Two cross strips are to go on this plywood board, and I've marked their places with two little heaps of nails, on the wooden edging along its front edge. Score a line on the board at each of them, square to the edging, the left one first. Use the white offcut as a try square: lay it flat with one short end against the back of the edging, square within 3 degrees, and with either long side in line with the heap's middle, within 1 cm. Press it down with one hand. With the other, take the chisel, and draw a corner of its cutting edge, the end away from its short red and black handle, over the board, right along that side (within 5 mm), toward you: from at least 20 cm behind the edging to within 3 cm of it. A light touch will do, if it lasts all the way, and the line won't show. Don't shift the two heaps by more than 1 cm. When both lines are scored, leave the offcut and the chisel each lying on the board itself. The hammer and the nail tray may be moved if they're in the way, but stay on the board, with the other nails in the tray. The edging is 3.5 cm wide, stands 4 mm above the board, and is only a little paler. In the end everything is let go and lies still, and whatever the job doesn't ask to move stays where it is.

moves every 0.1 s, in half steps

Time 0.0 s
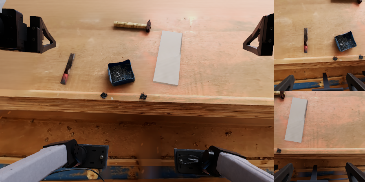C569 R572562302504588547600499495092 L436564310504589546600500492092

R492514517503502501500 L514514502499492498500
R486528535504504505500 L527528505497486499500
R476544558508506507500 L544544508497476499500
R472546573512508507500 L545542512502468499500
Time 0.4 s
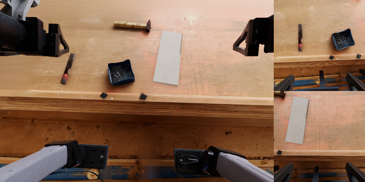C569 R569568306501588547600501496092 L443572310504592539600498495092

R468550591516512510500 L549542515507458501500
R467554604519514511500 L549540519509450500500
R466558616521516512500 L553546524509444500500
R464560621522518514500 L553550528509440500500
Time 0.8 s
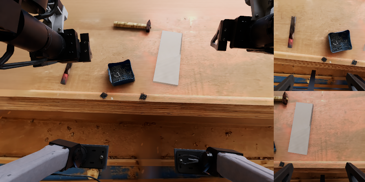C569 R563579319498587550600506492092 L454581311497593537599498511092

R462560626525518515500 L557562531506438499500
R461562629527518514500 L557572533504436500500
R459564630527518514500 L559576532504436500500
R459564630527518514500 L561574531506436499500
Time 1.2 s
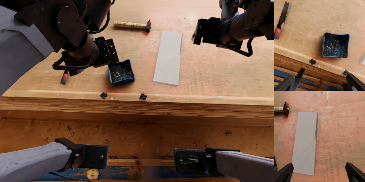C569 R558591333496584555598512488092 L465593313490594533595500531092

R460562627527518514500 L560574529506438499500
R462560622527518514500 L560576525504440500500
R464560612527516514500 L557578522504442500500
R465560605524514513500 L555576523504446500500
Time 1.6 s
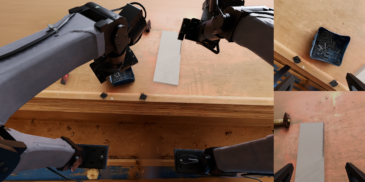C569 R551605349495579561597519483092 L477607315482595526584501554092

R470560591523512511500 L551568524506450499500
R472558582520512510500 L552560526508454498500
R478552566517510508500 L545554525509462500500
R483550552516508506500 L542556522509468500500
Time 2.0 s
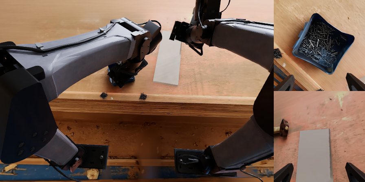C569 R547617361495575566595525480092 L486622317478595520569501572092

R488550536513506505500 L524534518507476501500
R491552524511504504500 L511512515508484503500
R492552519508504503500 L504492514508492503500
R491550518507504501500 L501488511506496504500
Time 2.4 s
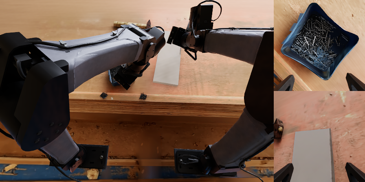C569 R547625363495573568594527479092 L489626318477595519564500577092

R492544515505502502500 L499488507504498505500
R493538512505502502500 L499488507504498505500
R494526510 L495490504503500507500
R493516508 L493496499501500506500
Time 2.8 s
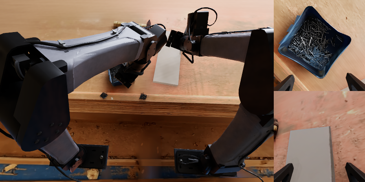C569 R547630364495572569594527479092 L490625320478595523563497578092

R493510508 L491502495499500507500
R492510506 L490502494496500506500
R493512503 L492502493495500504500
R494512501 L495502494
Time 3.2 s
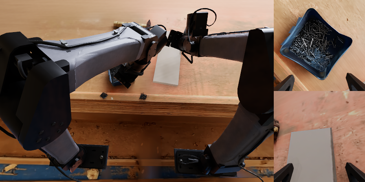C569 R546630365495571570594528479092 L489625320475594522563498578092

R496508500 L496500495
hold
hold
hold
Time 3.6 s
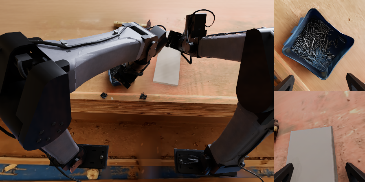C569 R546631365495571570594528478092 L488625319475594521563499578092

hold
L501512497
L502524495
L505540491
L506554488
L508556489
L511548495501502497500
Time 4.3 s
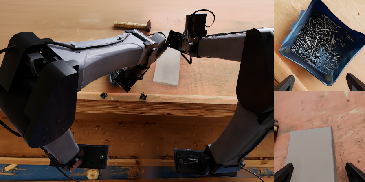C569 R546631365495571570594528478092 L488630317473594519563502577092

L506532508
L501522515
L484518527505502497500
L470516540504504500500
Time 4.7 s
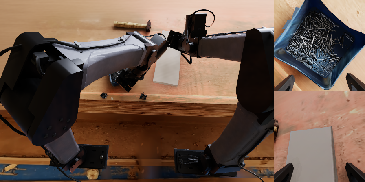C569 R546631365495571570594528478092 L489632318474594521564501577092

L450516559506506504500
L441514572507508506500
L435512586510510506500
L426508601512512507500
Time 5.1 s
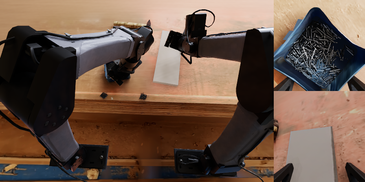C569 R546631365495571570594528478092 L479633327472594520564502577092

L420504617515512508500
L418498627517514508500
L418494631519516508500
L417492634519516508500
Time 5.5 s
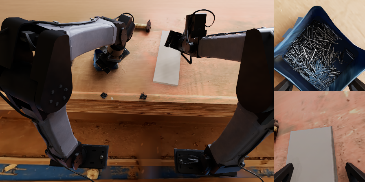C569 R546631365495571570594528478092 L465634342469593522565503576092

L417490634520516510500
L416490637520516510500
L418490631522516509500
L418490627522514509500
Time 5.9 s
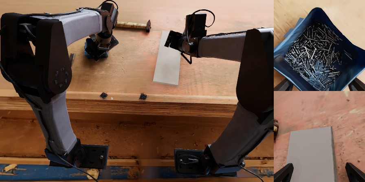C569 R546631365495571570594528478092 L451634359467591527568503573093

L426488619520514510500
L432486614519512508500
L442486602519512508500
L450486590519510507500
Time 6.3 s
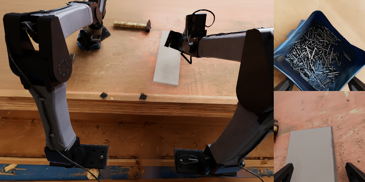C569 R546631365495571570594528478092 L441634372465588532571502571093

L461488572516508506500
L470490558515506504500
L488482535512506503500
L503474516512504501500
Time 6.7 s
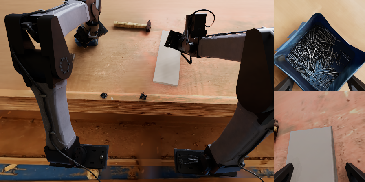C569 R546631365495571570594528478092 L438633376465587534572502569093

R496498500 L517444499514510502500
R491498500 L527414483515514504500
R483498497499502498500 L518414463520524504460
R479496497 L507414459527530505460
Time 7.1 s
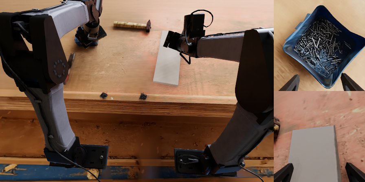C569 R544631365495571570594527479092 L440629369465587534576505565064

R472498493 L485436450531536505477
R471496489 L477452456535540503500
R464496484500502500500 L465458459540546501500
R451496477499498503500 L460452466547550500500
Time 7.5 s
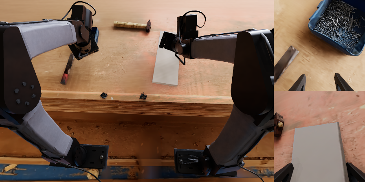C569 R540631364496571570594526479092 L436629353468586540584507554052

R437498465 L459446469551554500500
R433498456500494504500 L460440472554558501500
R429492454500494504500 L462440471554562501500
R429484454501492506500 L461440470555564503500
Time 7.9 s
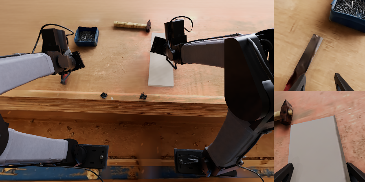C569 R529633359495572569595524482092 L423630337479581554594500535052

R428484450501492506500 L467442472555564505500
R427484448501492506500 L473442471554566507500
R432484450499492507500 L482444475553564508500
R438484454500492509500 L484442476552562511500
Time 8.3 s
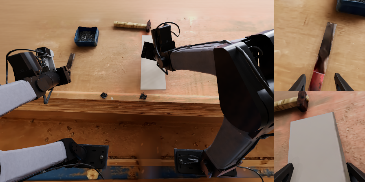C569 R519633354492572569596524486092 L415630326490576565598496520052

R450484460499494507500 L495456485548558513500
R458484462499496507500 L502472486545554512500
R471484472499498507500 L514470502539544513500
R485484478499500507500 L518466516534536511500
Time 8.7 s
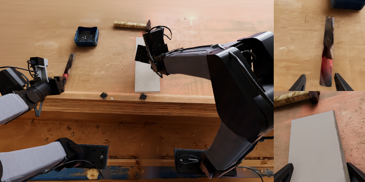C569 R511633350489572569596525490092 L411631319502568573600495502052

R496484482499500507500 L520462524529528511500
R499484483499500507500 L517466523526522508500
R497486484 L514470520525518506500
R497486484 L511470519523514507500
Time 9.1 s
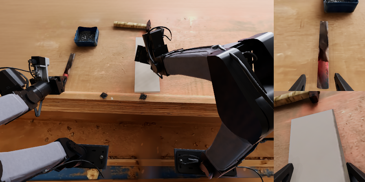C569 R511633349489572569596526489092 L412629320506565576600497495052

R498486490 L509474515520512506500
R498486496 L504478514516508506500
R498488501 L500478513513504505500
R499490503 L496482511511502504500
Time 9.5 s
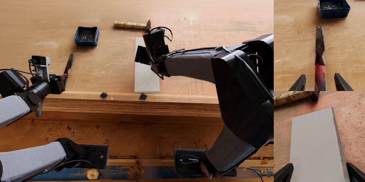C569 R511632348488572568596527489092 L414628322508561579600498491052

R499492503 L495490504
R499492503 L498496501
R500494504
R500496504
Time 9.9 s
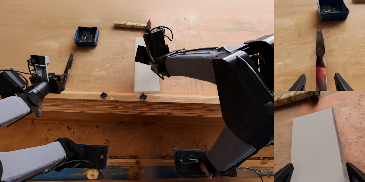C569 R511632348487572568596527489092 L413626322508558581600500490052

R500496504
R500496504
R500496504
R500498504
R500498504
R499496503
R499498503
R500498504
R499496503
R499498503
R499498503
R499498503 L501516497
R499498503 L502534495
R499498503 L503550496
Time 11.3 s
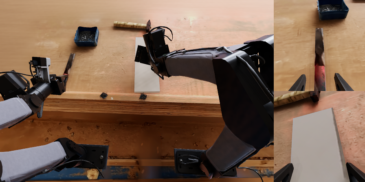C569 R511632348487572568596527489092 L414629321508558581600499490052

L500558500498500501500
R499498503 L495548504
L493534508
L491522509504500505500
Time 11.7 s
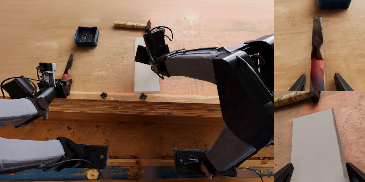C569 R511631348487572568596528489092 L415636321509559580600498490052

L493518508
L495516504
L498516501
L499516498
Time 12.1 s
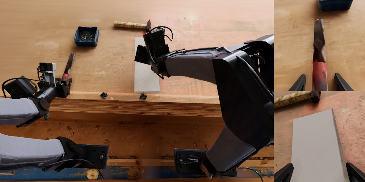C569 R511631348487572568595528489092 L414636322508558581600500490052

L499516498
L499516498
L499516498
L501516497
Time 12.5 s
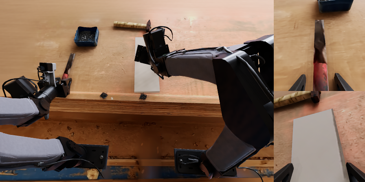C569 R511631348487572568595528489092 L414636322508557582600501490052

L502516495
L503516492494500496460
L505514491494498496460
L506514490491500495468
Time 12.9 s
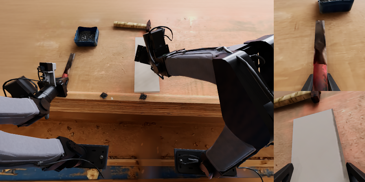C569 R511631348487572568595528489092 L413636323507556582599502490023

L506514490491500495478
L504514489491498495478
L503512492494498496478
L503512492494498496490
L503512492494498496490
L503512492494498496490
L503512492494498496490
L503492492494498496490
L503472492494498496490
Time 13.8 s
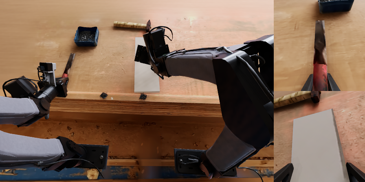C569 R511631348487572568595528489092 L414636322507557582600501490024

R489498492 L503446492494498496490
R479498483 L499420498
R463496473 L496408511504504503490
R449496462 L491400522509510509490
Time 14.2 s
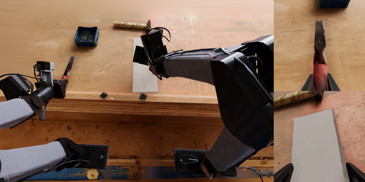C569 R508631347486571569596528490092 L415632318510565576600495492024

R445496459 L494406525508522512490
R448496460 L499408522507532514490
R453498467 L505406520505544515490
R457498474499506498500 L510404517505552515490
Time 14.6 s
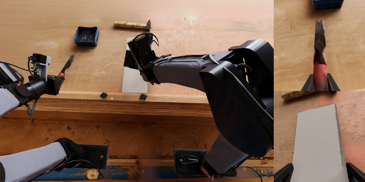C569 R498630342484570569595529492092 L415625319516571569598497481024

R453498480499506498500 L518406514503560516490
R448500485496506497500 L524416509500564513490
R445506486496506495500 L528430502496566511490
R451520485494506492500 L530440499493566508490
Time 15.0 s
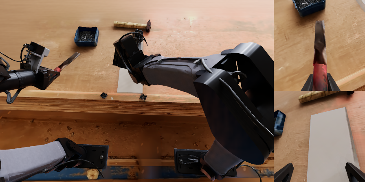C569 R488625341480567572594533495092 L416617319527576559591500458024

R467542482490508487500 L532442498494562507490
R477554480487510486500 L530442499496560506490
R483550482487510486500 L530446499498552505490
R486544484489510485500 L527452501498546505490
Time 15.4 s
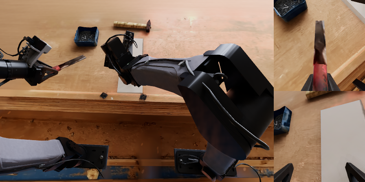C569 R480625339480567571594534495092 L418612319538582543577498436024

R499540489491508485500 L520462500502530504490
R513542490491508485500 L512470503506520504490
R522546490491508485500 L508474507510512502490
R523546492491508485500 L503472516512508503490
